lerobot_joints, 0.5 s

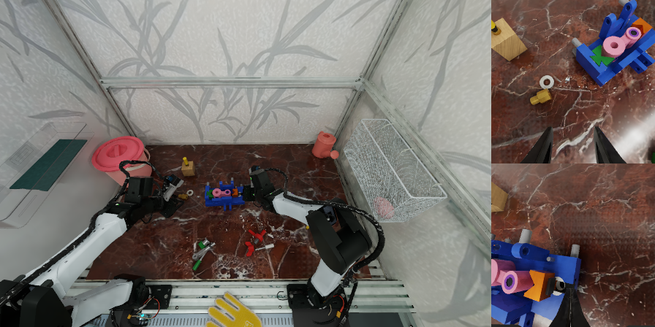R joints 30 101 55 0 -3 26, 387 -66 69, 58 40 -71, 21 -91 -35, 0. L joints -8 69 44 -26 17 21, 308 211 126, 55 -38 -75, -57 -82 0, 36. Camera -53 -57 797, 64 0 -77, 0 -100 0
{"right_j1.pos": 30.5, "right_j2.pos": 101.4, "right_j3.pos": 55.3, "right_j4.pos": 0.3, "right_j5.pos": -3.2, "right_j6.pos": 26.4, "right_grip.pos": 0, "left_j1.pos": -8.5, "left_j2.pos": 69.0, "left_j3.pos": 43.6, "left_j4.pos": -26.3, "left_j5.pos": 16.9, "left_j6.pos": 20.9, "left_grip.pos": 39}

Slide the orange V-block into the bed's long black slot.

{"right_j1.pos": 31.9, "right_j2.pos": 103.9, "right_j3.pos": 55.6, "right_j4.pos": 3.1, "right_j5.pos": -1.4, "right_j6.pos": 28.2, "right_grip.pos": 0, "left_j1.pos": -8.5, "left_j2.pos": 69.0, "left_j3.pos": 43.6, "left_j4.pos": -26.3, "left_j5.pos": 16.9, "left_j6.pos": 20.9, "left_grip.pos": 39}
